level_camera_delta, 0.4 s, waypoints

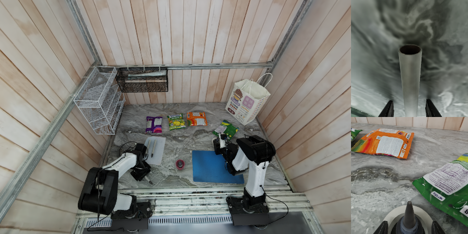R 275 873 511, -21 34 92, 97 0 23, 48. L -203 888 283, 10 99 -8, 68 -1 74, 36. Camera 905, -1 76 64, 100 2 0

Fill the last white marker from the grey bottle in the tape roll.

R500499502501500501501 L500503500499499500501
